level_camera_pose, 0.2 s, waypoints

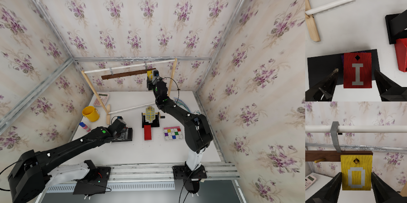R 1 433 591, -27 -12 96, 96 -1 27, 63. L -225 703 293, 1 88 48, 100 1 -5, 82. Camera 791, 1 77 64, 100 -1 0
R500608398473488596596499527063 L444676323501588548600501495082

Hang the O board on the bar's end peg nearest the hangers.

R500608397473488596596499527053 L444677324502587549600501495082
